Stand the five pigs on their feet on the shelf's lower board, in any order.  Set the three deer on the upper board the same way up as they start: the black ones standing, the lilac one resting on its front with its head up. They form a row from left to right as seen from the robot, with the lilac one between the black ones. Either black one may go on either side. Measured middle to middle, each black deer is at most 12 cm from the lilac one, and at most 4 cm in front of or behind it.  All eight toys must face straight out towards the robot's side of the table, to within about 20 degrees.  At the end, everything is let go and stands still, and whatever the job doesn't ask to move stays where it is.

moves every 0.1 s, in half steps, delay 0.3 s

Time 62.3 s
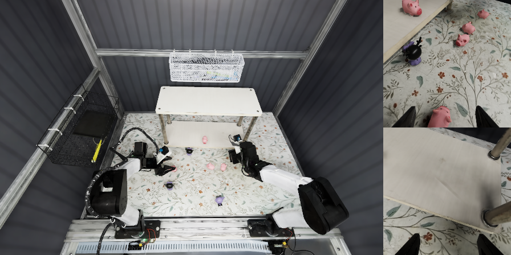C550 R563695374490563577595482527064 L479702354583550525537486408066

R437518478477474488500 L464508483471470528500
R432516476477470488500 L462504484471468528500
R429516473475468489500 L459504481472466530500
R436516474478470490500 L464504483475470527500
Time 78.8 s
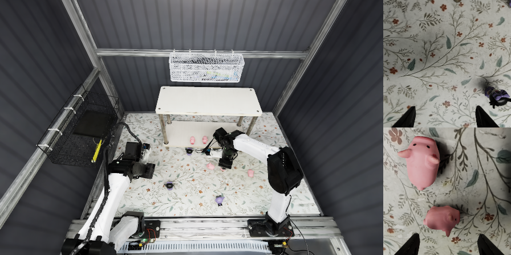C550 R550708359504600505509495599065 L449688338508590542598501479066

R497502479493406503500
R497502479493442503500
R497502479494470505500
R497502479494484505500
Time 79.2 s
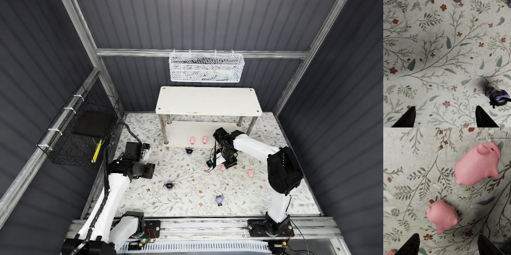C550 R549708358503600506447496585065 L449688338508590542598501479066

R497502479494492505500
R498502477494494505500
R498500481494496505500
R497494488
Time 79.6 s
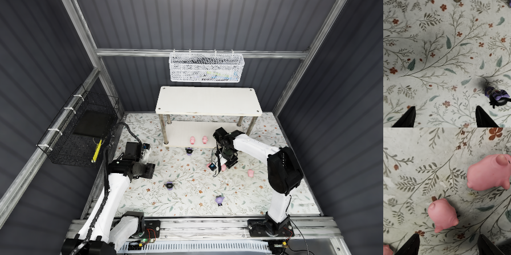C550 R549708358502600506437497578065 L449688338508590542598501479066

R496492495
R499494498
hold
hold
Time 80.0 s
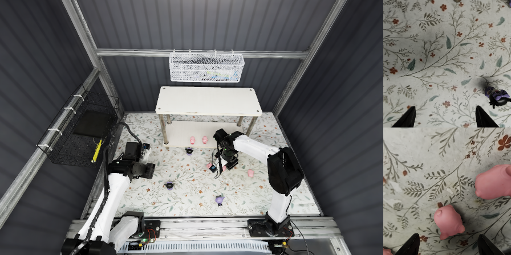C550 R549709356500600504436497577065 L449688338508590542598501479066

R504500498
R504500498
hold
hold
hold
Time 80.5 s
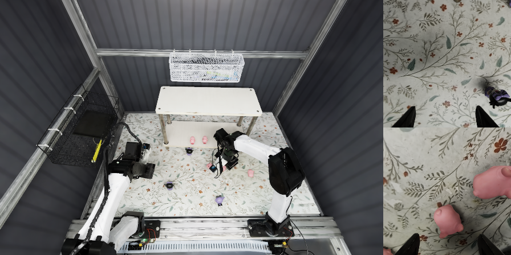C550 R549708355499600503436497577065 L449688338508590542598501479066

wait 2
R501514502
R499526503
R499542503501502497500
R497552503
R496554506
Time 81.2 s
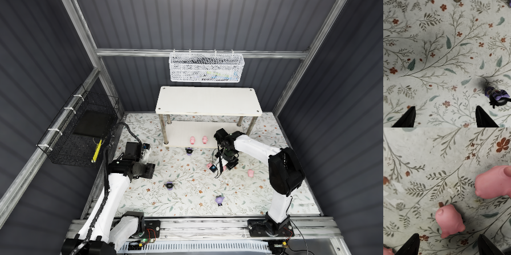C550 R549709355500600503436498577065 L449688338508590542598501479066

R497552508
R497544508
R497534508
R498528505499502498494
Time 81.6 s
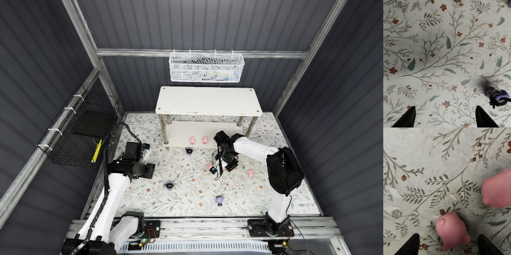C550 R549714355500600503436497577065 L449688338508590542598501479066

R499524503499502498494
R500524500498502496489
R502524499498502496489
R502524499498502496489
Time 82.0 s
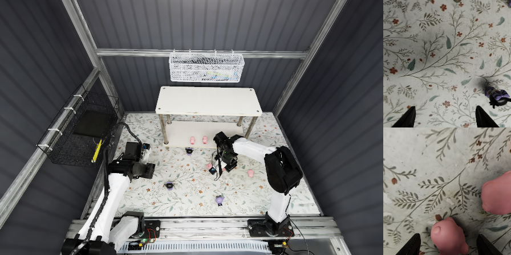C550 R549715356499600504436496577060 L449688338508590542598501479066

R502520499498502496489
R501512502499500498489
R499504503502500499489
R501500502502500499489
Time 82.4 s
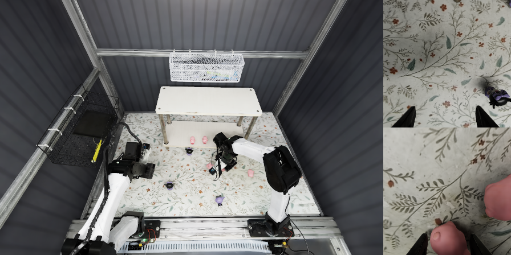C550 R549717355500600503437498578043 L449688338508590542598501479066

R500500500500500500489
R500500500500500500489
R500500500500498500494
R500500500500500500494
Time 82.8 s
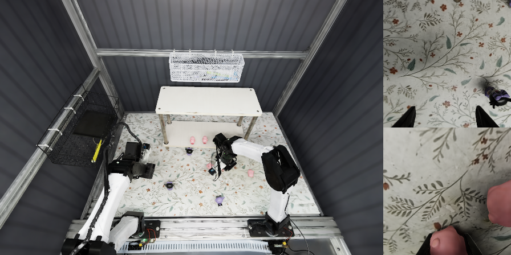C550 R549718356500600503437498578033 L449688338508590542598501479066

R502488499500500500494
R502478499500500500504
R500458500
R501438497
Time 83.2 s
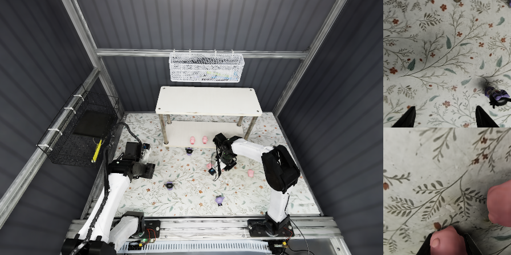C550 R549718356500600503437498578033 L449688338508590542598501479066

R498434501
R498440501
R499454498503526501500
R501464497501552502500
R500468500502588504500
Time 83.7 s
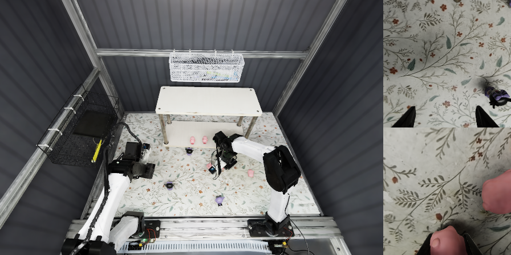C550 R549713356501600502437499578033 L449688338508590542598501479066

R497468503503612503500
R495468504504628505500
R494468505504638505500
R494468507504642505500
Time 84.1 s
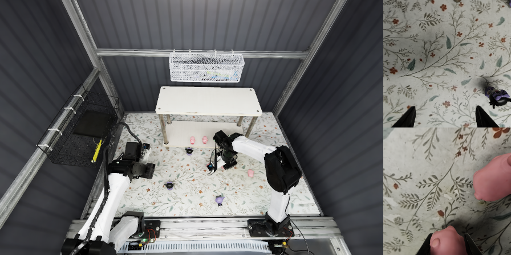C550 R550713355503600501466500594033 L449688338508590542598501479066

R494468505506644504500
R494468507506632504500
R493468508506618504500
R493482510507582506500
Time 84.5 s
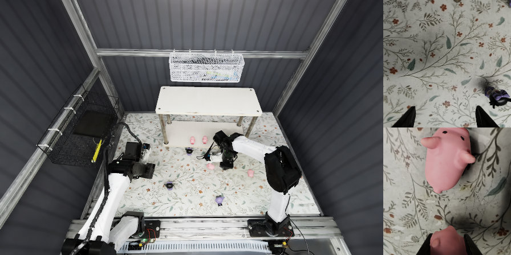C550 R551713356504600499522500597033 L449688338508590542598501479066

R492494510507550506500
R492496510507526506500
R493504508507512506500
R493508508504506505500
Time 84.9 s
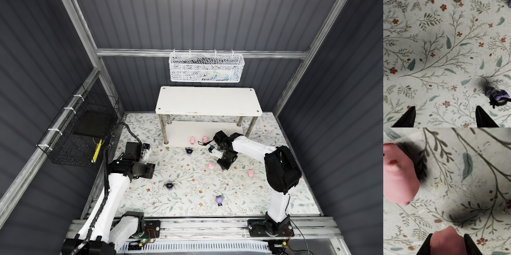C550 R552713356505600498570498571033 L449688338508590542598501479066

R493510508504504505500
R491508509504502505500
R493512508
R494514505
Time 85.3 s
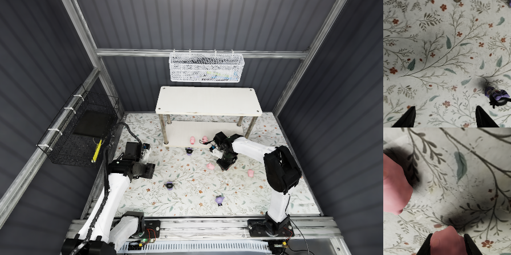C550 R552715356504600499573498568033 L449688338508590542598501479066

R494514505
R494512505
R494508505
R492504506
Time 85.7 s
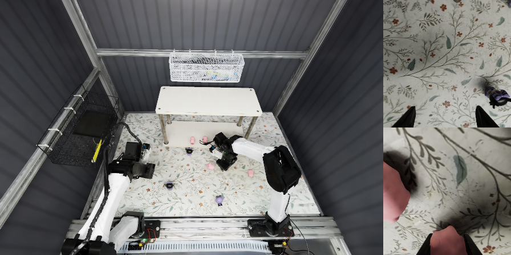C550 R552716356504600499574498568033 L449688338508590542598501479066

R494502505
R494500505
R495500504
R495500502
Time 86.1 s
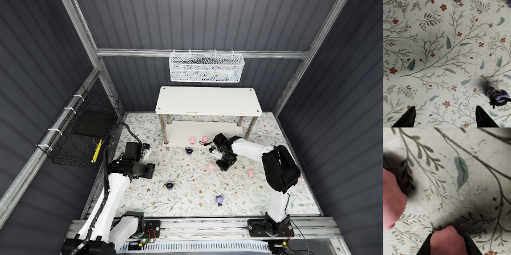C550 R551718357504600500574497568033 L449688338508590542598501479066

R495500502
R496500502
hold
hold
hold
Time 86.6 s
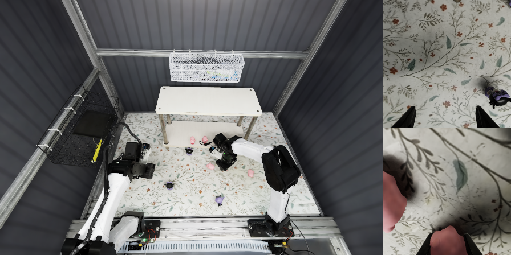C550 R551718357503600500574497568033 L449688338508590542598501479066

R498498501501500502540
R498498501501500502540
R498500501501500502523
R499500498
hold
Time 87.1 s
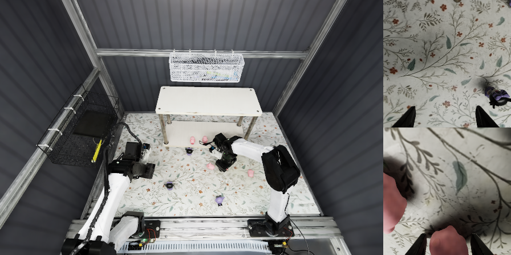C550 R551718357503600501574497567072 L449688338508590542598501479066

hold
R499486498
R498474501
R500452500502498504500
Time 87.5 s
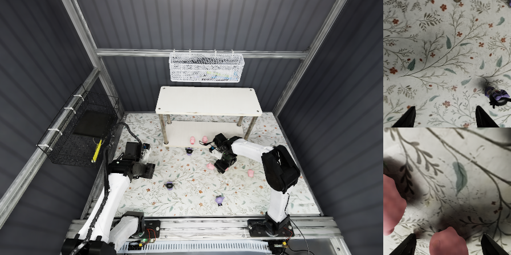C550 R551718357503600501574497567072 L449688338508590542598501479066

R499430503503496507500
R501432506509488520500
R504442509514480531500
R510464507517474538500
R505484506519468542500
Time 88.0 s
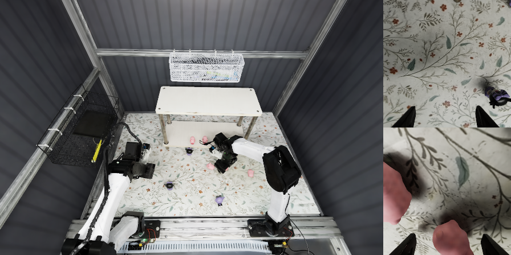C550 R551714357501600500573499568072 L449688338508590542598501479066

R494490511524464544500
R484484518530462548500
R479476522535462548494
R478470523537462549494
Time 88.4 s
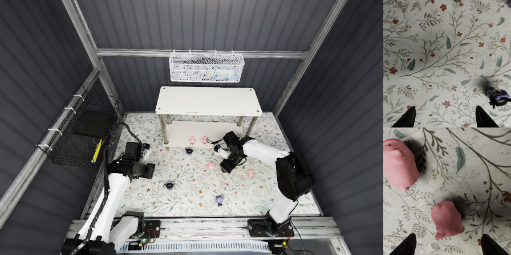C550 R555712355484599503566508575072 L449688338508590542598501479066

R478466523542462549494
R478466519544462548500
R477462517546464547500
R477458517547466547500
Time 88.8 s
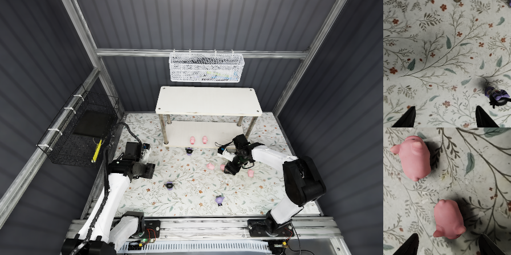C550 R556713355463592510552512584066 L449688338508590542598501479066

R478456519545470541500
R478456519542474534500
R479460521533482525500
R481464517523486518500
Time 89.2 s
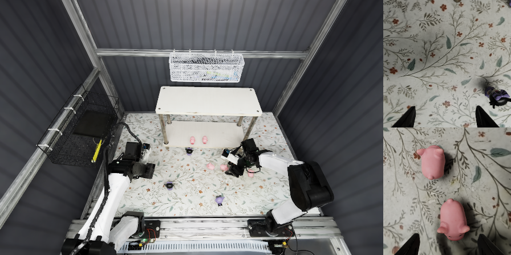C550 R555712354444581517539508592065 L449688338508590542598501479066

R487468515518492511500
R491472513515494509500
R492474512512496508500
R493476510510496507500
